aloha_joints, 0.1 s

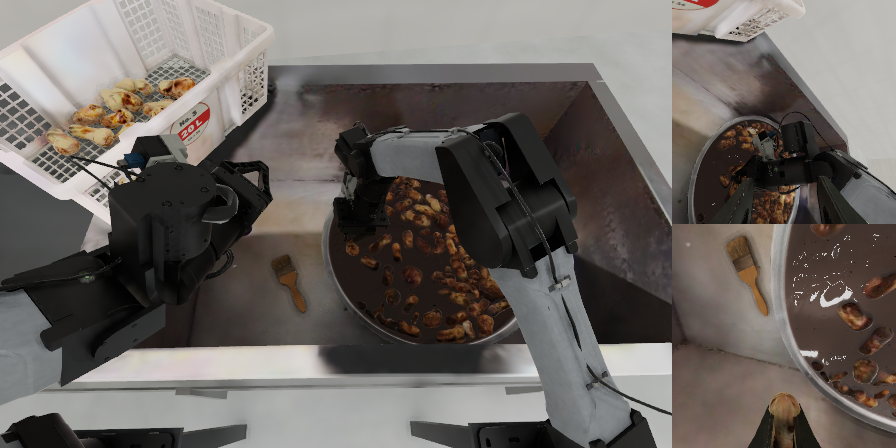R joints 27 150 105 -48 -16 21, 377 -48 -115, -18 23 -96, 9 -97 -24, 12. L joints -42 73 36 10 -22 -69, 326 96 167, 87 -26 -41, 19 -60 78, 45. Camera 56 -4 552, 47 -2 -88, -2 -100 1
[-0.730, 1.275, 0.626, 0.182, -0.392, -1.212, 0.49, 0.480, 2.615, 1.825, -0.836, -0.285, 0.362, 0.13]

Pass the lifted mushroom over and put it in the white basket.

[-0.855, 1.364, 0.499, 0.428, -0.533, -1.256, 0.50, 0.459, 2.527, 1.868, -0.909, -0.406, 0.472, 0.10]
